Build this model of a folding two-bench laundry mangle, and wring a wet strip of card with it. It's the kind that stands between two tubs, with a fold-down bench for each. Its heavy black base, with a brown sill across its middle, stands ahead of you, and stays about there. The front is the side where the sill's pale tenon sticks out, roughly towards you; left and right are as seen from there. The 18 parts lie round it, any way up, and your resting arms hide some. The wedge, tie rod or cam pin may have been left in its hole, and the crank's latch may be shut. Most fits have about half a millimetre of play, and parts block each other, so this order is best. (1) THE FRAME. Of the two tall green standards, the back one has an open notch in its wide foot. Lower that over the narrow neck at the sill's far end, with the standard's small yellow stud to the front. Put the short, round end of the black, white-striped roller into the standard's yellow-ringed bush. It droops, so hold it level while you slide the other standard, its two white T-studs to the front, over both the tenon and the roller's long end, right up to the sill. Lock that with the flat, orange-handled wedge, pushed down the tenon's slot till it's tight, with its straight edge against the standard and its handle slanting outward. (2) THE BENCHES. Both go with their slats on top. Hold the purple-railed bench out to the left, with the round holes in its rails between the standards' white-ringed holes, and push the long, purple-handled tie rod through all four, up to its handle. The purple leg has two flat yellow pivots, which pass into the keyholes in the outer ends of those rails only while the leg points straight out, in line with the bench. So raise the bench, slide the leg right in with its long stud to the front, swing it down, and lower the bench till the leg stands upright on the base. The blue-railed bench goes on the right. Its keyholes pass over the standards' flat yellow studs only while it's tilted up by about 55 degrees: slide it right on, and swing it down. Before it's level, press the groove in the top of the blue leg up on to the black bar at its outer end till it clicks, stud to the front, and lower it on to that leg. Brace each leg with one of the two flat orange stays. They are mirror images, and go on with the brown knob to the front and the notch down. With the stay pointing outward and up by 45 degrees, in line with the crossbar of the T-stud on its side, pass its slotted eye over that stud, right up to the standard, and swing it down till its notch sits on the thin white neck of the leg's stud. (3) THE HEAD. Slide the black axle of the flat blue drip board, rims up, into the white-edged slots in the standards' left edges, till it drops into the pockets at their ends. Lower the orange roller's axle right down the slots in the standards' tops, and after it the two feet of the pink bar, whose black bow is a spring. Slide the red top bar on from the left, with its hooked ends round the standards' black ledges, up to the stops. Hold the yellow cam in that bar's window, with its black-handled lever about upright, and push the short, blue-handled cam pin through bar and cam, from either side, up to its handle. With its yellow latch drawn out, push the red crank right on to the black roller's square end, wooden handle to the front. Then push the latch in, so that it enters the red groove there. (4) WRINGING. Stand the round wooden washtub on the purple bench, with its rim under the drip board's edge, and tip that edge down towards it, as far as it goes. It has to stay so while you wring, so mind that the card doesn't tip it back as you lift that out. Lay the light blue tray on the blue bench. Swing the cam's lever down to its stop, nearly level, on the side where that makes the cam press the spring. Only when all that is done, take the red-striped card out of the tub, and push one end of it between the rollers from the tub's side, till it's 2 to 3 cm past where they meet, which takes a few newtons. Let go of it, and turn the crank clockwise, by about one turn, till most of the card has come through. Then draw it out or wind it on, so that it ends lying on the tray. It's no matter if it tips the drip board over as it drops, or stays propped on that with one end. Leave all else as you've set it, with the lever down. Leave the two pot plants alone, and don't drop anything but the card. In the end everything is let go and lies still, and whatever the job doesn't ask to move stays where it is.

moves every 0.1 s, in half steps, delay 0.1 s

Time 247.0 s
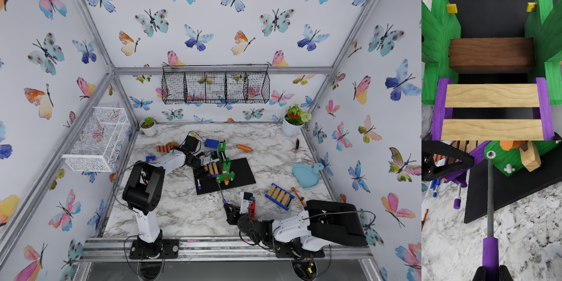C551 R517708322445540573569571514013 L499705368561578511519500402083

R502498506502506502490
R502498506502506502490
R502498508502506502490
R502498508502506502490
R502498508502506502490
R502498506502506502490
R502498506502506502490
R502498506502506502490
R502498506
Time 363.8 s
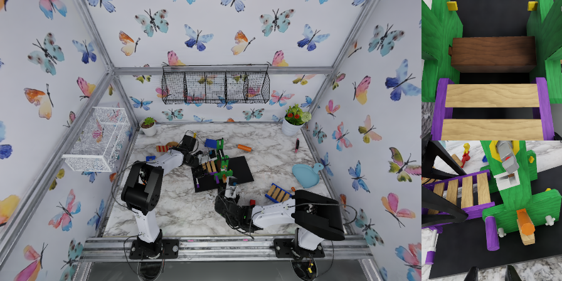C551 R513701342475539589593534511023 L497705371561578516520504402083

L551498442485518485490
L544498454487516487490
L538498462488514489490
L534500468490512492490
L531500471492510492490
L527500475494508494490
L525500481494508494490
L521500485496506496490
L519502489498504496490
L516502491
L516502491
L517502489496504498490
L517502489496504498490
L517502489
L516502491
L516502491
L516502491
L516502491
L512502495494504496490
L508504498492504494490
L504506502490502492490
L502506502488502491490
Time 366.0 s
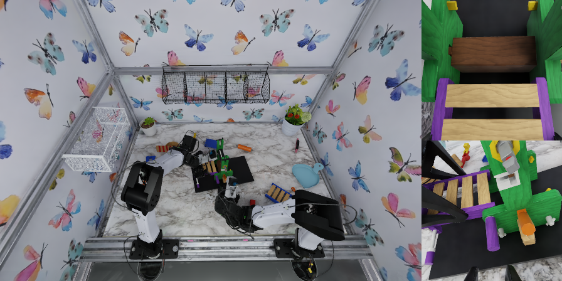C551 R513701342475539589593534511023 L497705371560578516520504402083

L504508502491504488490
L506508500493504484490
L508510500495504480490
L506510500497504478490
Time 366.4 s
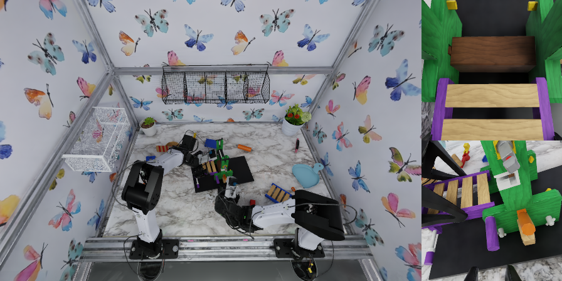C551 R513701342475539589593534511023 L497705371561578514520502402083

L506512498497504478490
L506510498497504480490
L506510498497504482490
L506508498497504484490
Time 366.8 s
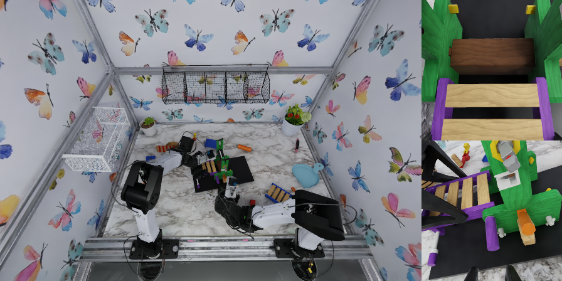C551 R513701342475539589593534511023 L497706370566574515520501402083

L506508498497504486490
L506508498497504486490
L506508498497504488490
L506506498496502490490
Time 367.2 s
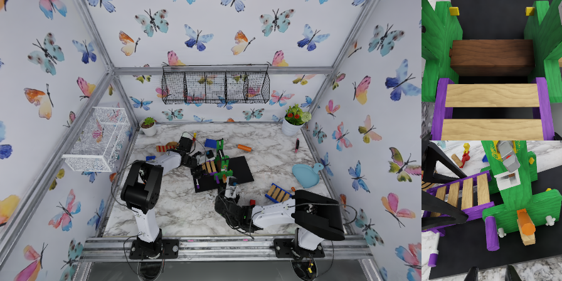C551 R513701342475539589593534511023 L497706371568572514520500402083

L506504498498502494490
L506504498
L504502500
hold
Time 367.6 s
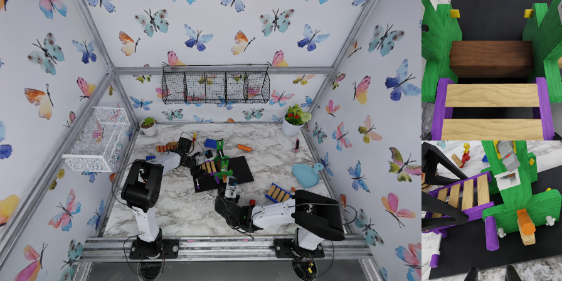C551 R513701342475539589593534511023 L497706371571569513520499402083

hold
hold
L502500500500500500514
L502500502500500500512
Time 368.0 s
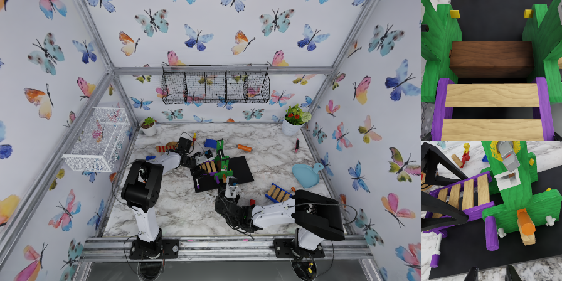C551 R513701342475539589593534511023 L497706371571569513520499402083

L500500502500500500511
L492508508502496506500
R508504502498498490500 L476502505502496510500
R518508505495494482500 L464492500500496510500
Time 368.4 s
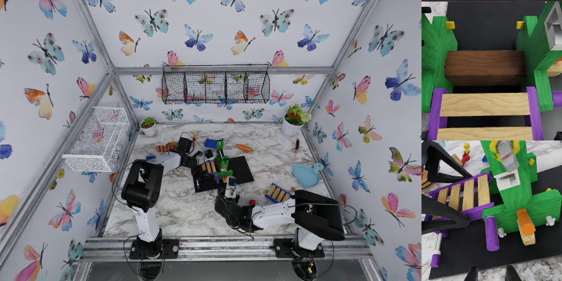C551 R513701342475539589593534511023 L498705370574566511518497402093

R526512507493492472500 L450476498502496510500
R530516507492492466500 L440458499504496508500
R547514516488492455500 L452456500506498508500
R563510521486490447500 L470460503508500506500
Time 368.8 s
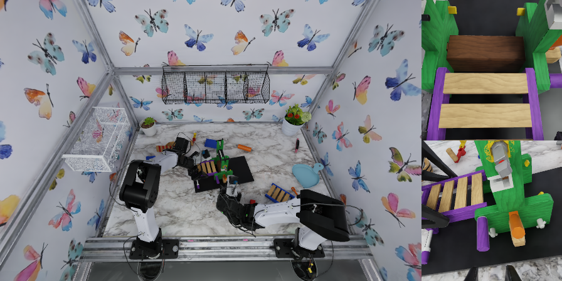C551 R516702343477543587596525513023 L493704369573568511520495402093

R577498522483488445540 L486472503508500506500
R581494518481486443540 L488480503506500504500
R586498508477484443540 L488480505508500504500
R588502500473482441534 L488480507508500504500
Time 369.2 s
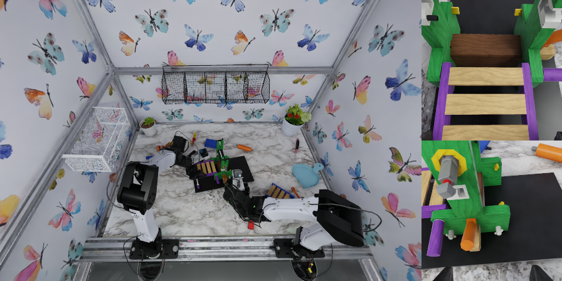C551 R529700347486553583599504514067 L492703368572568510519494402093

R560504495478484455524 L490482508508498504500
R561502489476484459507 L490486510508498504500
R567502487474484459500 L492496508504498504500
R559498491478486467500 L492504506
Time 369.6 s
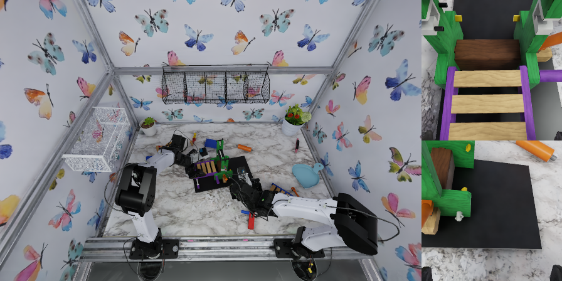C551 R541700346494564577597485520094 L491699369572568512518498402093

R563492485476486467500 L496506504
R567494475472482467500 L498508500
R561494477475486469500 L500506500
R567492471471484471500 L500504500
